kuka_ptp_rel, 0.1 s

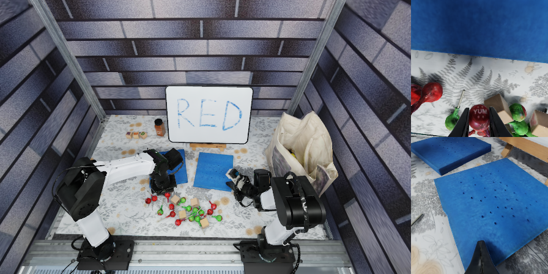R joints 3 90 12 36 -42 -32, 272 -179 31, 52 69 -51, 81 -59 2, 0. L joints -42 102 66 -55 4 -58, 220 98 48, -6 -3 -100, 29 -96 1, 24. Camera -142 -76 873, 64 0 -77, 0 -100 0

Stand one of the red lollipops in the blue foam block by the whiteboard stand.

L: PTP_REL {A1 -1.08, A2 -2.00, A3 -0.53, A4 1.82, A5 -1.33, A6 1.05}
L: GRIP(0.0)
